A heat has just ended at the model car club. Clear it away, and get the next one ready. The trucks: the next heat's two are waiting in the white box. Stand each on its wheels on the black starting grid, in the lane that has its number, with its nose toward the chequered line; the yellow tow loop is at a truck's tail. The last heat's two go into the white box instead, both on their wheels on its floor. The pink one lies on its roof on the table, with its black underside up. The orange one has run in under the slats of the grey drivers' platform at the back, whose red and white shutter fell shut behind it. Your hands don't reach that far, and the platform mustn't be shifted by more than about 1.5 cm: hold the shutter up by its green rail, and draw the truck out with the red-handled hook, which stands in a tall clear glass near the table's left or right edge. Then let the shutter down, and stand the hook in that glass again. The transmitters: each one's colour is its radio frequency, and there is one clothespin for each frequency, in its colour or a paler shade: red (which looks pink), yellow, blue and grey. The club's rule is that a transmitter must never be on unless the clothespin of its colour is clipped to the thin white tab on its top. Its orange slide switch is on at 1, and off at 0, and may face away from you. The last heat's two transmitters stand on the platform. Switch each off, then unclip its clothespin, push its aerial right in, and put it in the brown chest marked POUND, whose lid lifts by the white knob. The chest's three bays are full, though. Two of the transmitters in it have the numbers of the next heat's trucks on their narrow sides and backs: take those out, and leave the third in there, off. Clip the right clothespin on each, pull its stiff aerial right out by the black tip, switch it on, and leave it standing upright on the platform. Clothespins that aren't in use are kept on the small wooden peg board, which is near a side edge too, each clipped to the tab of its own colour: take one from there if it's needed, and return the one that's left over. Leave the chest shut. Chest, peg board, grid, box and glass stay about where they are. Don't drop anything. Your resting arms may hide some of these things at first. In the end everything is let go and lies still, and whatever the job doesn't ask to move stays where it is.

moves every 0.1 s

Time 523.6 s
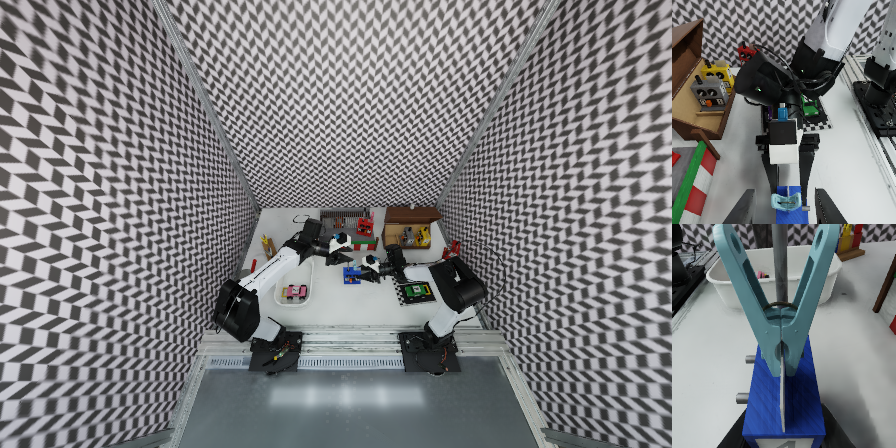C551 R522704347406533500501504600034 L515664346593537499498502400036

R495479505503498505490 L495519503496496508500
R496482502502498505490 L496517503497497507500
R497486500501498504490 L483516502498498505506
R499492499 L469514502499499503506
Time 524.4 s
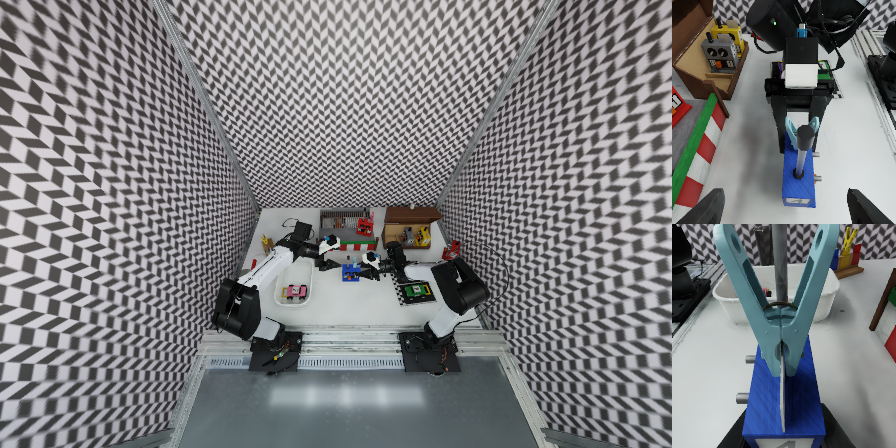C551 R521699347404529499499502600034 L502674350589545504505499400077

R500498501 L484530491499503498528
R500497501 L489533495499501498527
R500498501 L491540497497500499514
L495530499
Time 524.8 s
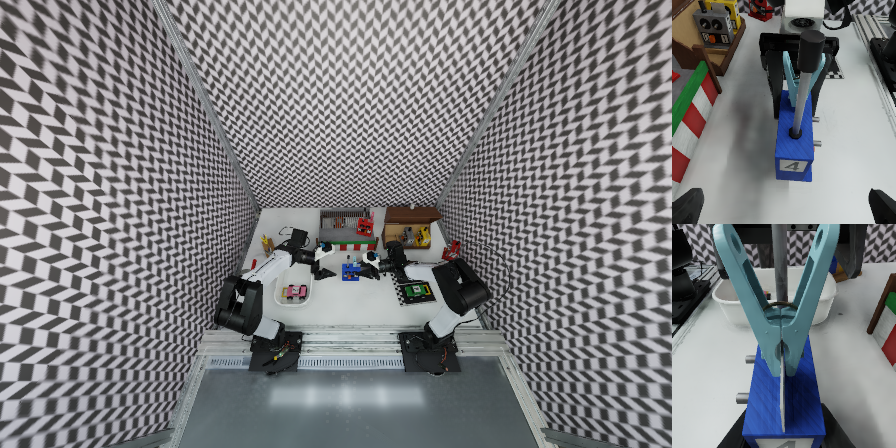C551 R521697348404528499499501600034 L497686349588547503506494400104

R501500500 L500525503499499499500
L503520505499498500500
R501500499 L504523505497497501500
L503524505496495501500
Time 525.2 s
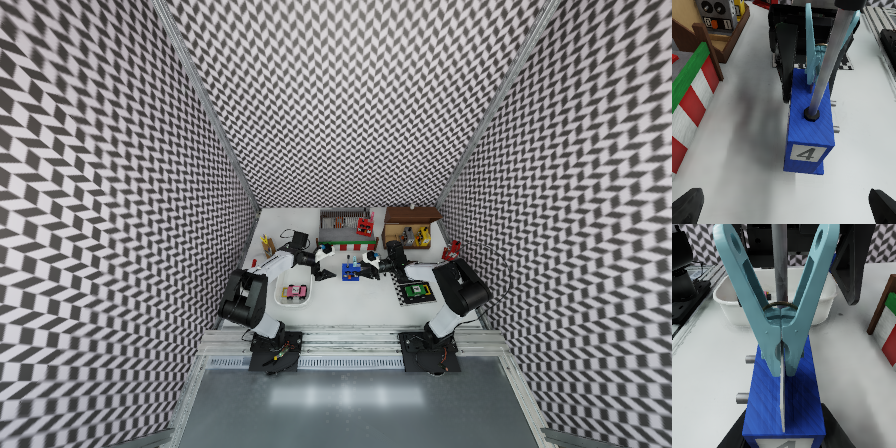C551 R521697348404528499499502600034 L497692351587548504509493401104

L503521504496496501500
R500501500 L503517502497496501500
R500501501 L504514502498497501500
R500500501 L503513500497497501500
